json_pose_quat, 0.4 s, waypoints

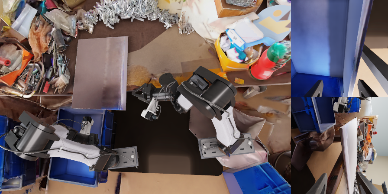R 259 101 21, 18 92 -35, 18 32 93, 51. L 92 373 -119, -4 -8 -100, -13 -99 8, 56. Camera 10 -3 873, 27 8 -96, -11 -99 -11
{"right": {"position": [0.259, 0.101, 0.021], "rotation": [0.022, 0.124, 0.812, 0.569], "gripper": 0.051}, "left": {"position": [0.092, 0.373, -0.119], "rotation": [0.041, 0.997, -0.068, -0.016], "gripper": 0.056}}

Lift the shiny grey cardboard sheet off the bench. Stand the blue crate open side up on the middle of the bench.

{"right": {"position": [0.255, 0.120, 0.019], "rotation": [0.028, 0.054, 0.804, 0.591], "gripper": 0.050}, "left": {"position": [0.087, 0.352, -0.128], "rotation": [0.045, 0.995, -0.079, -0.037]}}
